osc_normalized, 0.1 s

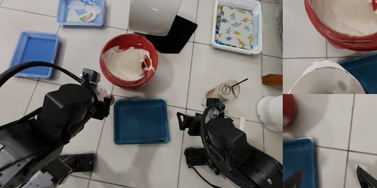R 192 -211 95, 55 17 -82, -9 -96 -26, 91. L 275 138 161, 54 -17 -82, -27 -96 2, 67. Camera 203 -1 557, 19 -3 -98, -4 -100 2

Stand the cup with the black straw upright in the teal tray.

[0.012, -0.054, 0.019, -0.063, -0.068, -0.056, -1.00, -0.047, -0.073, -0.009, -0.004, -0.005, -0.002, -0.40]
